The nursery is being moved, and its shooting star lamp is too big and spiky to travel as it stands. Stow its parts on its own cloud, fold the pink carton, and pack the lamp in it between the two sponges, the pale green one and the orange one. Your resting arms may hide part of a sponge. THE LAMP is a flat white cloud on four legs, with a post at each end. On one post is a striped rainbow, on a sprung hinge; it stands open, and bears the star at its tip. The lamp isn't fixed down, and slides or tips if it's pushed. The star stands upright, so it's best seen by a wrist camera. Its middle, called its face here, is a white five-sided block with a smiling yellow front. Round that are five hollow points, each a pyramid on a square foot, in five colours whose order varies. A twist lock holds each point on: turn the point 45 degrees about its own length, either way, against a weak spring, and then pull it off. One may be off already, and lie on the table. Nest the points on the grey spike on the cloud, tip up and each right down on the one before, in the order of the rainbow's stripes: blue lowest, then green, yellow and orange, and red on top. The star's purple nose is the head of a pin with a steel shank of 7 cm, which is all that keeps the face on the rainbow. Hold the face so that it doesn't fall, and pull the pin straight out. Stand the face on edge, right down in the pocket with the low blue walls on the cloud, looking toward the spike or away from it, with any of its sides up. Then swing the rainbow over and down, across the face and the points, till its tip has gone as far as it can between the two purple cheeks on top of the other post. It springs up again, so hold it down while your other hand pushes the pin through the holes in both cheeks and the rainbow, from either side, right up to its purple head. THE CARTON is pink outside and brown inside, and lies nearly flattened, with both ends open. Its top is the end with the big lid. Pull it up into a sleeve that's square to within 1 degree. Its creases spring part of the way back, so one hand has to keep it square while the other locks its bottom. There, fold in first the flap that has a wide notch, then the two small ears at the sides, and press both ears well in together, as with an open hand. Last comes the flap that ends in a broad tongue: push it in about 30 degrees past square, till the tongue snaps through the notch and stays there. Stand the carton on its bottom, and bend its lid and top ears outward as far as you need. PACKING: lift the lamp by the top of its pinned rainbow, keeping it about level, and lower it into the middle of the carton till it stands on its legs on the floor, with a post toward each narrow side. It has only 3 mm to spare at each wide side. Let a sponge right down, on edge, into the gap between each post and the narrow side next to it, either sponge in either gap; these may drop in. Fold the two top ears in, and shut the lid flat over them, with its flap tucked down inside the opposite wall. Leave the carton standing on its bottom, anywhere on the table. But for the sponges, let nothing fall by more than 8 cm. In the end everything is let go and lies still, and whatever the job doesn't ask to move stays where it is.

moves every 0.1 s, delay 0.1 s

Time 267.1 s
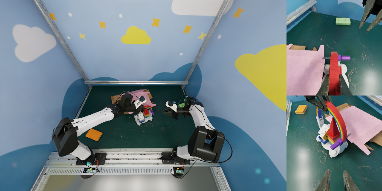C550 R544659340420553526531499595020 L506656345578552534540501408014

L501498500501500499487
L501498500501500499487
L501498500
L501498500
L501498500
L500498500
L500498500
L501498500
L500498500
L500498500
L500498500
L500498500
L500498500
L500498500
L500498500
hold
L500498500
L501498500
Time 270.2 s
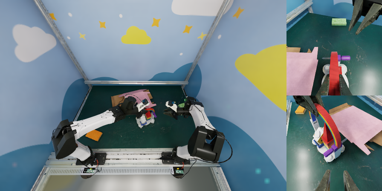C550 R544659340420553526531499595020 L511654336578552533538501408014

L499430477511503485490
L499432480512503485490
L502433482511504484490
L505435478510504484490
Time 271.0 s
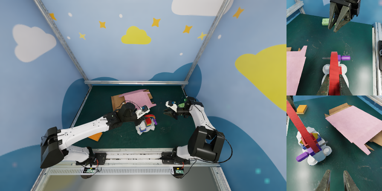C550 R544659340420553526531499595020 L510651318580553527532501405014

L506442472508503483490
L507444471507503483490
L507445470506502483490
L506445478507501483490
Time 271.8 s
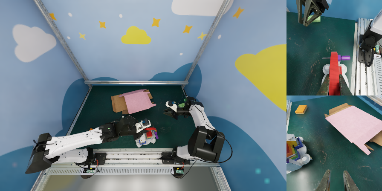C550 R544659340420553526531499595020 L509655300580556520525499403014

L506471505506498486490
L505477505504499490490
L503482504503499493490
L503482504502499493490
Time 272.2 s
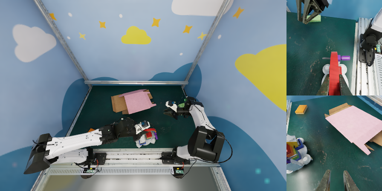C550 R544659340420553526531499595020 L509656300582553522526500403014

L502486504502499495490
L501489503501499496490
L501492503501499497490
L500495503500499498490
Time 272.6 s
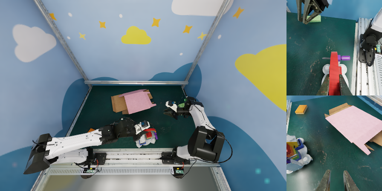C550 R544659340420553526531499595020 L509656300582553522526500403014

L499497502
L499499502499499500490
L498501502
L499500502
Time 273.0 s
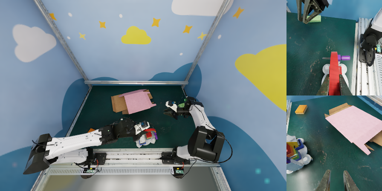C550 R544659340420553526531499595020 L509656300582553522526500403014

L499500502
L499500502
L499500502
L499500502
L499500502
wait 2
L499500500499500501531
L499500500499500501531
L499500500500500501523
hold
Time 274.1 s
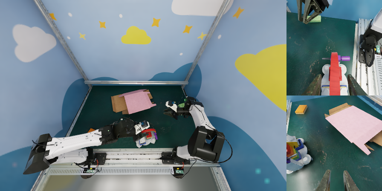C550 R544659340420553526531499595020 L509656300583552522527499404044

hold
L498502500
L498502500
L498502500
L492496498
L486491497
L475481494
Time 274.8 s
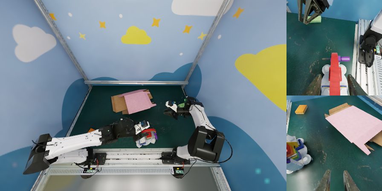C550 R544659340420553526531499595020 L508654299583551522527499404044

L467474493
L461477499501501503482
L458483505501501504482
L468497504500502506491
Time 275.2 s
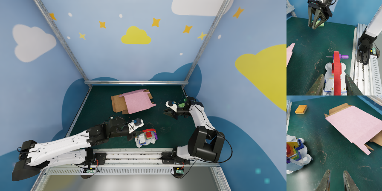C550 R544659340420553526531499595020 L497643301584548526530500405026

L473513509503503508500
L477524515506504509500
L474529523508504509500
L476539521511504509500
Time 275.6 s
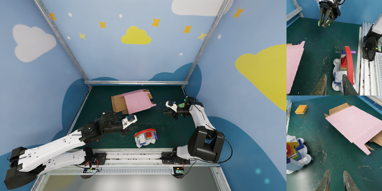C550 R544659340420553526531499595020 L490646308581550530532505405026

L482541517513505508500
L486542515516506506500
L492529512514506504500
L487524513516505503500
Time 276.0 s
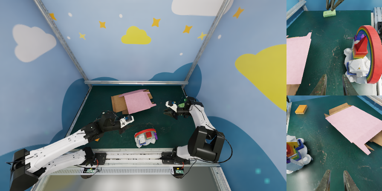C550 R544659340420553526531499595020 L483659314577553535531517406026

L483521514518505503500
L475529516519503505500
L482521510515504504500
L481516511515505504500
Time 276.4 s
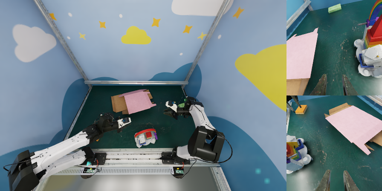C550 R544659340420553526531499595020 L476668320575550543530533410026

L478513513517505503500
L470519516518504504500
L478518509514505504500
L480516511515506505500
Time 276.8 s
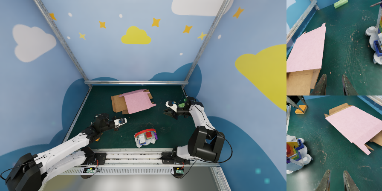C550 R544659340420553526531499595020 L467673326573546551531544416026

L480515515516506504500
L474521520517505505500
L482518511512506505500
L486515512514507504500
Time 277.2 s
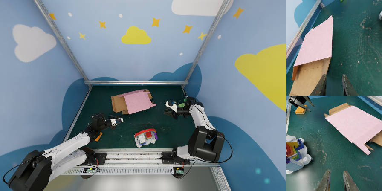C550 R544659340420553526531499595020 L458678333570543557529556422026

L486513517516507504500
L485518517514506504500
L485518518514505504500
L490512517516506503500
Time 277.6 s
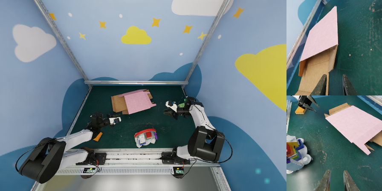C550 R544659340420553526531499595020 L452684342569538561525567430026

L490511516515506503500
L495506508512505502500
L497503506511505502500
L498504505509505502500
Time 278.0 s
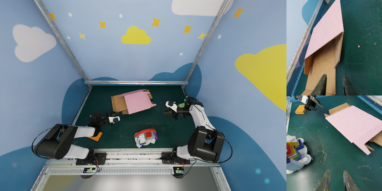C550 R544659340420553526531499595020 L449686347570531565523575438026

L496510505506504502500
L496510505505503502500
L498506505505503502500
L498505505505503502500
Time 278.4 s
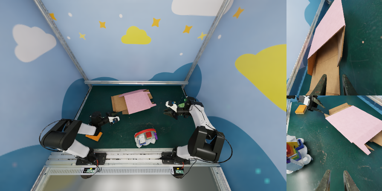C550 R544659340420553526531499595020 L447688350569529566522579442026

L498505505504503502500
L498508504503503501500
L498508502502503501500
L500507500501503501500
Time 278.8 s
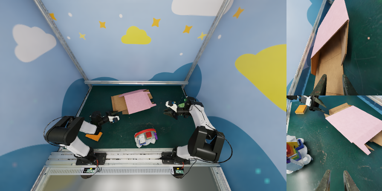C550 R544659340420553526531499595020 L446689352569527567521581446026

L501506498500503501500
L502505497499503501500
L501507496498503501500
L501508495498503501500
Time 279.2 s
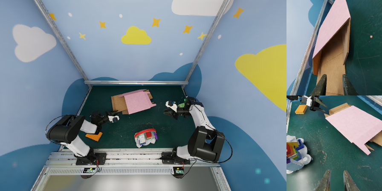C550 R544659340420553526531499595020 L446688353569526567520582447026

L501509495497502501500
L501509495497502501500
L501509495497502500500
L501509495497502500500
L501509495497502500500
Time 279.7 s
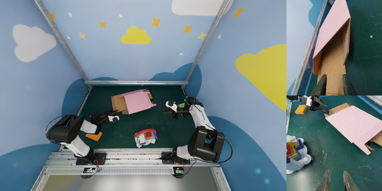C550 R544659340420553526531499595020 L446688353570525567520583448026

L501510495496502501500
L501510495496502501500
L501510495496502501500
L501510495496502501500
L501510495496502501500
L501510495496502501500
L501510495496502500500
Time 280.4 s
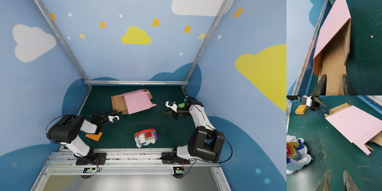C550 R544659340420553526531499595020 L446688353570525567520583448026

L501509496496502500500
L500507497
L500504498
L500503498
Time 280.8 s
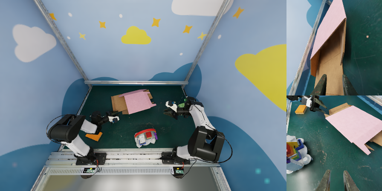C550 R544659340420553526531499595020 L446690352571527565519582446026

L500503499
L500502499
L500502499
L500502499
L509506502498500499500
L518509505497500498500
L524511508496499497500
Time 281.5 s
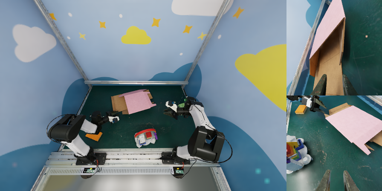C550 R544659340420553526531499595020 L449693352572529563518580443026

L526507510497498497500
L523502513499496497500
L522500514500495498500
L521500513501495498500
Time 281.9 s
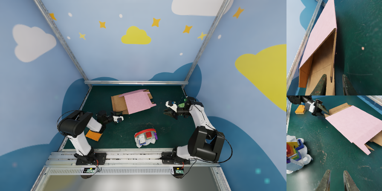C550 R544659340420553526531499595020 L457695354573529561518579441026

L520500512501495498500
L512499510500495499500
L510498510500495499500
L509498509500496499500
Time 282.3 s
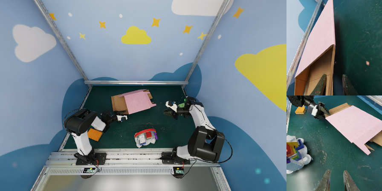C550 R544659340420553526531499595020 L463695356573529562519579442026

L511500507500497499500
L508503505499497499500
L506504504498497499500
L506502504499496499500
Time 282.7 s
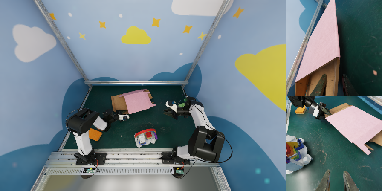C550 R544659340420553526531499595020 L466695358573529563519579442026

L508500505499497499500
L509501505499497499500
L508502505499497499500
L504503504499497499500
